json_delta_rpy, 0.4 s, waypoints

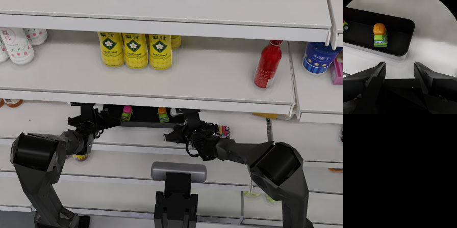R 335 -13 75, 59 25 -77, 31 -95 -7, 42. L 366 252 87, 78 -7 -63, 0 99 -12, 25. Camera -255 -9 1248, 48 3 -88, 7 -100 0

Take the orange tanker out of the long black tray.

{"right": {"position": {"x": 15.2, "y": -13.2, "z": 10.6}, "rotation": {"roll": -3.2, "pitch": -4.1, "yaw": -2.1}, "grip": 0.49}, "left": {"position": {"x": 3.1, "y": 1.9, "z": 0.6}, "rotation": {"roll": 0.3, "pitch": 0.1, "yaw": 0.6}, "grip": 0.31}}
